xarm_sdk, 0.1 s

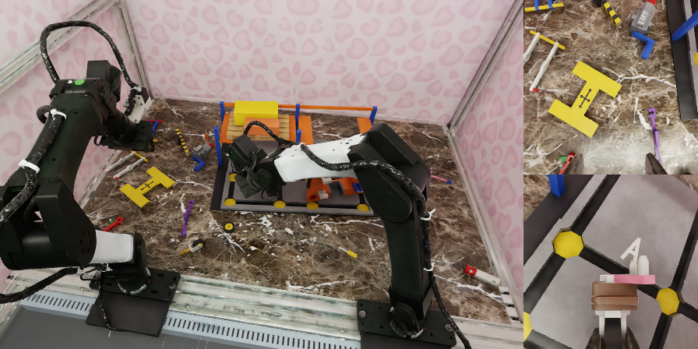R 308 71 78, 62 20 -76, 54 -81 23, 17. L 246 337 218, 46 -3 -89, -2 -100 2, 44. Camera -278 -32 746, 67 10 -74, 15 -99 0
right.set_servo_cartesian([308.4, 71.3, 78.5, 163.3, -37.6, 44.0])
right.set_gripper_position(147)
left.set_servo_cartesian([245.8, 337.3, 217.7, 178.8, -27.2, -0.6])
left.set_gripper_position(389)

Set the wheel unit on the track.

right.set_servo_cartesian([300.8, 61.1, 56.4, 162.1, -31.2, 46.4])
right.set_gripper_position(0)
left.set_servo_cartesian([240.9, 340.4, 209.4, 179.6, -25.2, -0.3])
left.set_gripper_position(390)
